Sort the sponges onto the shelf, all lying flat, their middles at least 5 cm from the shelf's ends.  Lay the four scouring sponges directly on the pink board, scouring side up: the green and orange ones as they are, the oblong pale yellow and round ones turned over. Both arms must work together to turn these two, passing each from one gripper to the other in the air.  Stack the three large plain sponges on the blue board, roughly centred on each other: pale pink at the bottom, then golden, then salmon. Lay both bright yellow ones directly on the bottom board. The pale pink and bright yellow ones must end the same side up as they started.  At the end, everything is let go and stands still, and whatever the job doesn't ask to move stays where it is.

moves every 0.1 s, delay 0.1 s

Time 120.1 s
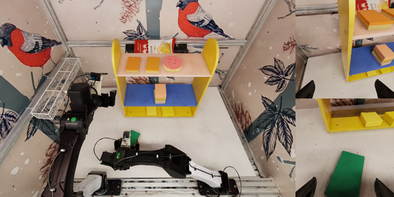C550 R473707345509549587599503488094 L451625372519537591598500480093

R500510500
R501510499
R502508499
R502506499
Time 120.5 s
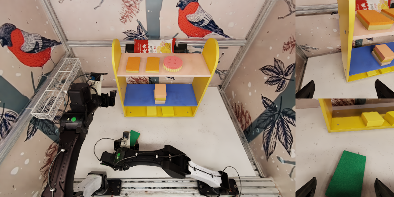C550 R472708345509549587599502489094 L451625372519537591598500480093

R502502499
hold
hold
hold
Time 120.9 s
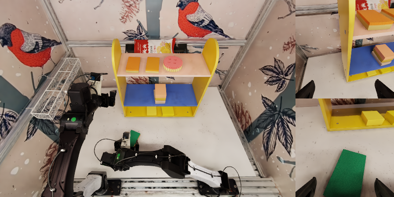C550 R473709345509549587599501489094 L451625372519537591598500480093

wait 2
R496506502500500502500
R492512504500499504500
R494525507500500503500
R498536508500500500500
R502539508499500497500
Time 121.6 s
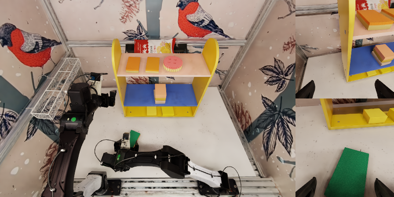C550 R472713345508549587599503490094 L451625372519537591598500480093

R506536507499500496500
R503517506
R499500506
R500499506498501501460
